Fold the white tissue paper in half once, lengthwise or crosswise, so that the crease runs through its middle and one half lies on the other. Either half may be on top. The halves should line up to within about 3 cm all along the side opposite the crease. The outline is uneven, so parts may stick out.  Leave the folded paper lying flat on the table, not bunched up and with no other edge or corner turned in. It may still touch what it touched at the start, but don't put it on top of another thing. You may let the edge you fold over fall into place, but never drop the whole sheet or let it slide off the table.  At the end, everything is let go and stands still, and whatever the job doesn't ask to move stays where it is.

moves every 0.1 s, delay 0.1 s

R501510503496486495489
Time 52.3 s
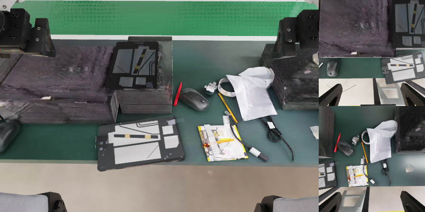C549 R576564340502587550600499497092 L440564341503587549600498497092

R502521506493471489489
R505543512488452482478
R505560516485439479484
R506570521484430477476
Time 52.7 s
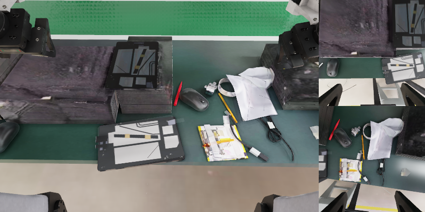C549 R577573341500591541597490524070 L440564341503587549600498497092

R507572525486426476484
R509572526488424476476
R511573526488423474484
R512571526489426475486
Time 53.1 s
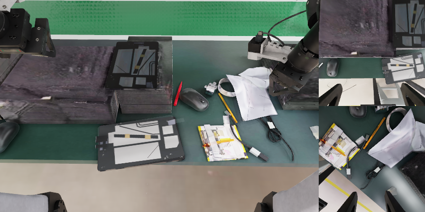C549 R580598347496598520557486581040 L440564341503587549600498497092

R512569526489430476494
R513559522491445480500
R512550518494457484500
R509534513497472489500
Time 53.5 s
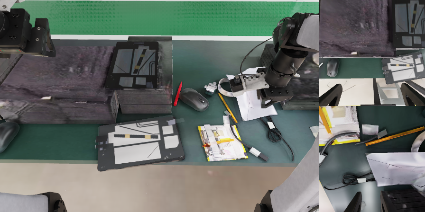C549 R582620354506599509496491600030 L440564341503587549600498497092

R507524509498483493500
R503513505498490496500
R501509501498494498500
R499507496497496498500
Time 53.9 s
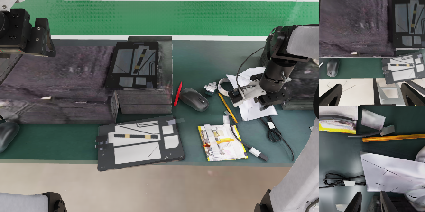C549 R585626358511599511480491598030 L440564341503587549600498497092

R498506494496497499500
R498506493495497499500
R498505493495497499500
R498505493495498499500
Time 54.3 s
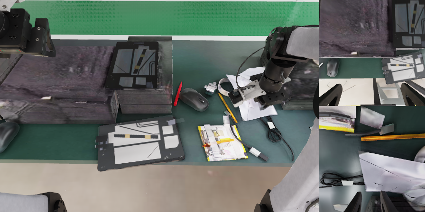C549 R585627359511599512478491597030 L439564341503587549600498497092

R498504494496499500500
R499502494497499500500
R499501494
R499501495
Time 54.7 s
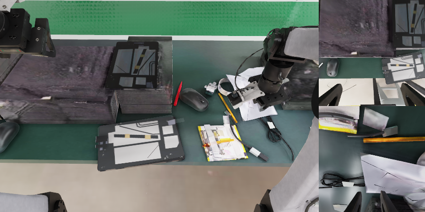C549 R585628358512599510476493597030 L439564341503587549600498497092

R499501496
R500500498
hold
hold
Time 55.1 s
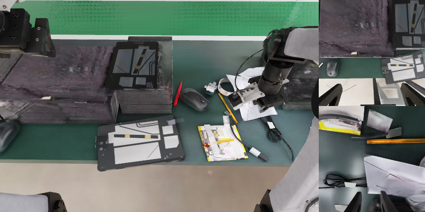C549 R585628357512599508476495597030 L439564341503587549600498497092

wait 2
R503512498500501500500
R505523497
R507530497501502500500
R509527504503503500500
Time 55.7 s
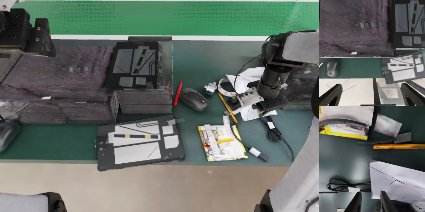C549 R584632354511599505476498597030 L439564341503587549600498497092

R511520509505503499500
R511515512506502499500
R508513511506502499500
R507513510505502499500
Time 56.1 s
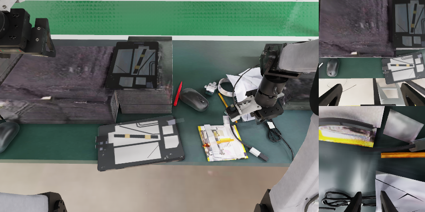C549 R585639353511599504477498597030 L439564341503587549600498497092

R506512509504502500500
R506511509504502500500
R506511508504502500500
R506512508504501500500
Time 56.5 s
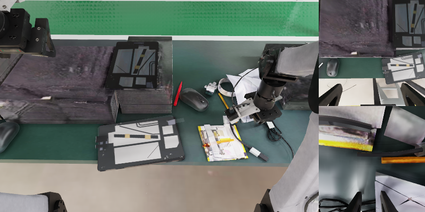C549 R585642353511599505477498597030 L439564341503587549600498497092

R506512508504501500500
R506512506503502500470
R506512506503502500470
R506512501501502499488
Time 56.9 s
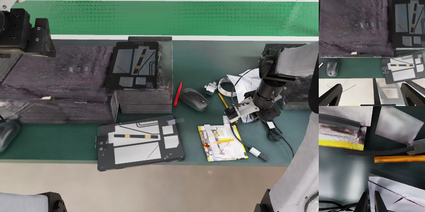C549 R585642355511599508476494597011 L439564341503587549600498497092

R506511499500502499491
R506512499500502499491
R506511499500502499491
R506511499
R506511500
R506511499
R506511499
R506511499
R506511500
R506511499
R506511499
R500502499501502503491
R494492498503502508491
R493486498506503514491
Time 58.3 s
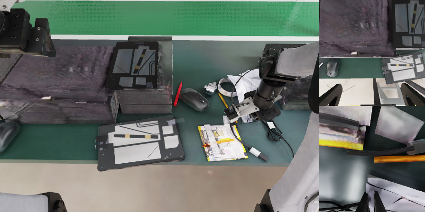C549 R585642355511599509476494597009 L439564341503587549600498497092

R492480498508503519491
R489476499510505523491
R486472501510506524491
R483470505511507524491
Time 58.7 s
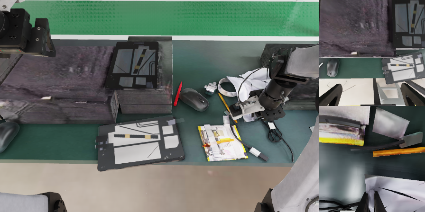C549 R585639355498599513481487597009 L439564341503587549600498497092

R483469507511508524491
R484467510511511524491
R485464513512513524491
R486460518512516523491
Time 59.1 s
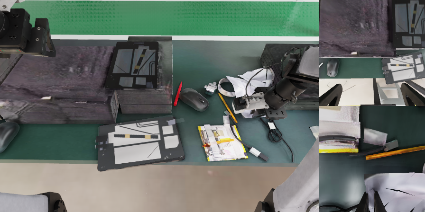C549 R582636355481596520491478597009 L439564341503587549600498497092

R487457523512518522491
R488455526512520521491
R491454528512521520491
R494453531512523518491
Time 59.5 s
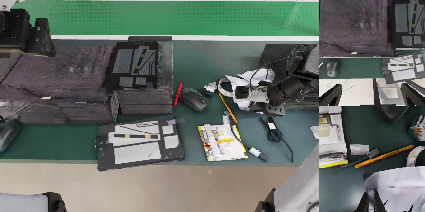C549 R578630358468590528511474596009 L439564341503587549600498497092

R498452534511524517491
R501451538512525514491
R503451540513524512491
R503455536514520509491
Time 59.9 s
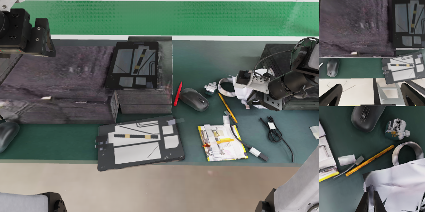C549 R577626362465587534532476592009 L439564341503587549600498497092

R502458532514515507491
R501461527514510505491
R500464524513506503491
R500466522513504503491
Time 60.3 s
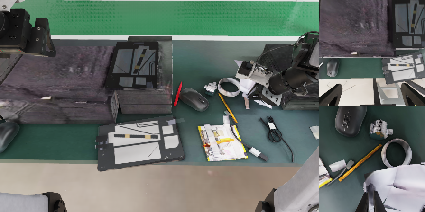C549 R578623366467585540545477586009 L439564341503587549600498497092

R500466520513503502491
R501467520513502502491
R501467520513502502491
R501471517511501501491
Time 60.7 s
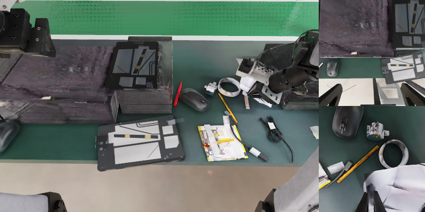C549 R578619368467583544547474584009 L439564341503587549600498497092

R500480512508501501491
R499492505504500501491
hold
R500503499
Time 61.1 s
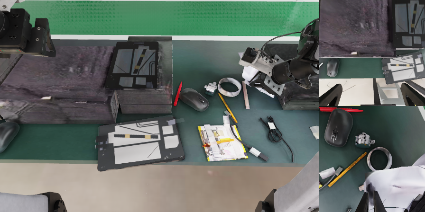C549 R578614372467579551548467582009 L439564341503587549600498497092

R500503499
R500504498
R500504498
R500503498
R500504498
R500504498
R500504498
R500503498
R500503498
R500503498
R500503498
R500503499
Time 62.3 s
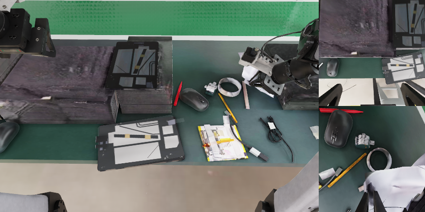C549 R578614371466579551548468582009 L439564341503587549600498497092

R500502499
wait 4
R497503497499498498491
R493505495499495497491
R490510490499491494491
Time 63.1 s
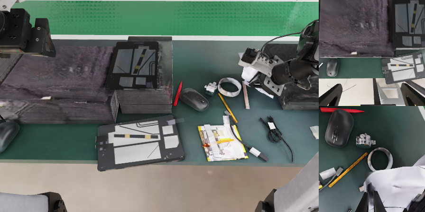C549 R578615371466579550547468582009 L439564341503587549600498497092

R488513485499488492491
R488515483499487490491
R490514483499488488491
R492513485498489486491
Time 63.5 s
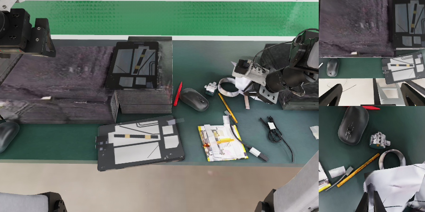C549 R573621366464582544537469588009 L439564341503587549600498497092

R493514486497490485491
R496515490496492484491
R497515492495493484491
R499511495496495486491
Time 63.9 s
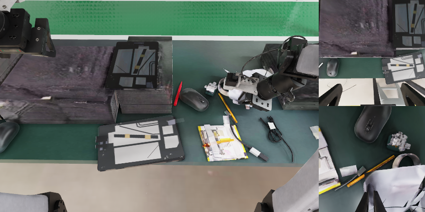C549 R569626362469588536524470592009 L439564341503587549600498497092

R500510496497496489491
R502508497497498492491
R503506498498499494491
R503504499499499495491
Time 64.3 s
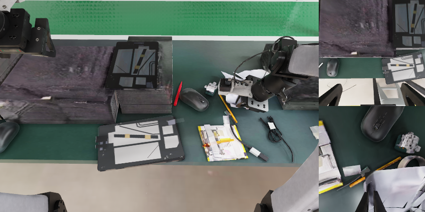C549 R568628361475591533517470594009 L439564341503587549600498497092

R503503499499500496491
R502503499499500497491
R502503499499500497491
R501502499
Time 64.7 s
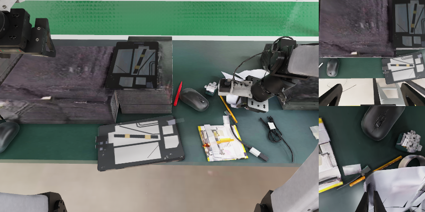C549 R569629361476591533516471594009 L439564341503587549600498497092

R501502500
hold
hold
hold
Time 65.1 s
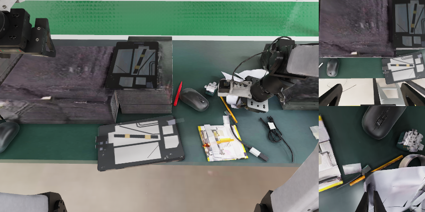C549 R569629361478592532516471594009 L439564341503587549600498497092

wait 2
R498500494495498504491
R497500489490496508491
R498494490486495513491
R497487492484495518491
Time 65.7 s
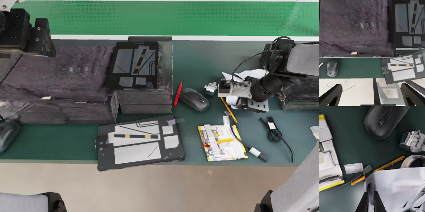C549 R569629360476593529514474596009 L439564341503587549600498497092

R499481495484496521491
R498478496485496522491
R498479500489496519491
R499479504493497516491
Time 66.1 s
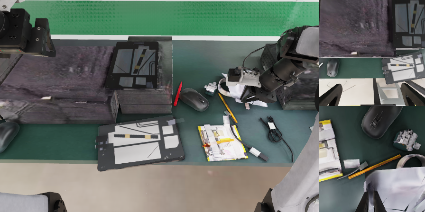C549 R573625364465592519514485598009 L439564341503587549600498497092

R496484499495498512491
R494489496496499510491
R492494491495500509491
R493496493496500508491
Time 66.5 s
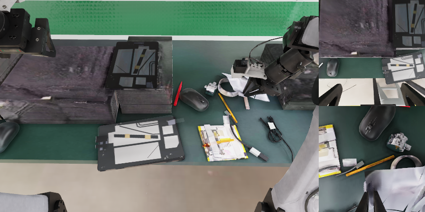C549 R574621366460590516512488599009 L439564341503587549600498497092

R494496495497500508491
R494496495497501507491
R495496496497501506491
R497497497498501504491
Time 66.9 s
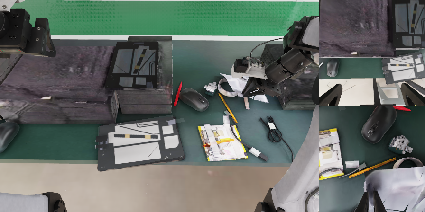C549 R573621365456589514512490599009 L439564341503587549600498497092

R498498498499500503491
hold
hold
hold
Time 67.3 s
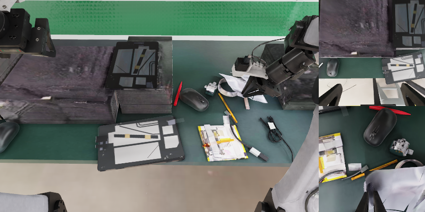C549 R572620364453587513513492599009 L439564341503587549600498497092

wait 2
R503496505502505501491
R505491510504510503491
R509485514506515505491
R512481518508518506491
R510481516508517505491
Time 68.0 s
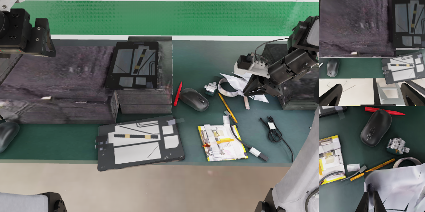C549 R573619365451585517520492598009 L439564341503587549600498497092

R508482512508514504491
R504484509507509501491
R503485506507506500491
R501486505506505499491
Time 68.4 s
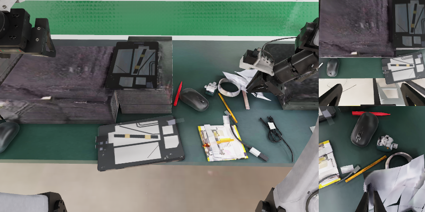C549 R575618368449582524531491595009 L439564341503587549600498497092

R501487504506504499491
R502487503505504498491
R502487503505503498491
R502488503505503498491
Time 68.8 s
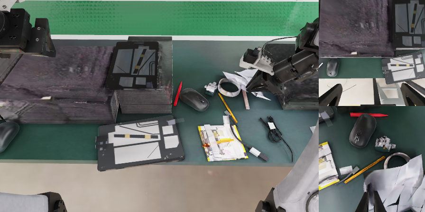C549 R575617369449582527533490594009 L439564341503587549600498497092

R501493502503502499491
hold
R501502501
R500502500
